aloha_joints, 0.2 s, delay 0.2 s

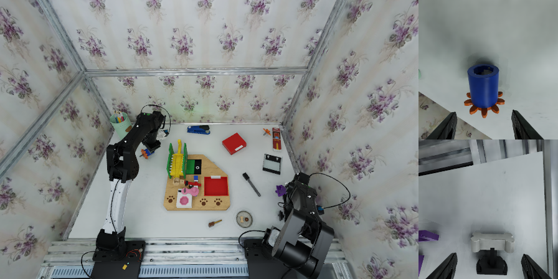R joints -31 70 32 -48 12 69, 136 -429 47, -3 -22 -97, -98 19 -1, 72. L joints -11 144 135 -81 -21 34, 489 275 80, 7 36 -93, -69 -66 -30, 61. Camera -127 -60 887, 64 -1 -77, -1 -100 0
[-0.184, 2.518, 2.356, -1.412, -0.368, 0.588, 0.69, -0.549, 1.215, 0.564, -0.834, 0.207, 1.204, 0.81]

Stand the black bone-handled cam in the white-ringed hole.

[-0.184, 2.518, 2.356, -1.412, -0.368, 0.588, 0.70, -0.553, 1.211, 0.563, -0.847, 0.213, 1.202, 0.81]
